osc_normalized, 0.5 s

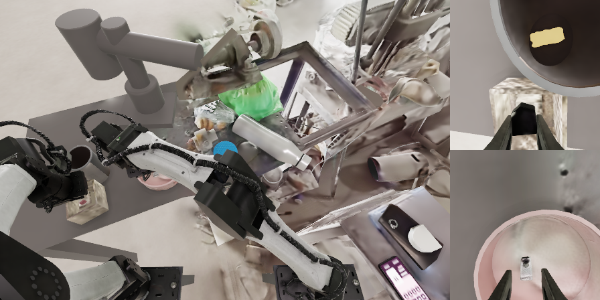R 320 238 56, 35 14 -93, 34 -94 -2, 32. L 224 424 82, 23 23 -95, 37 -92 -14, 25. Camera 22 1 623, 53 0 -85, -1 -100 -1

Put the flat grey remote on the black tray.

[-0.002, -0.005, -0.068, -0.002, -0.007, 0.002, 0.33, -0.005, -0.006, -0.001, 0.000, 0.000, 0.000, 0.61]
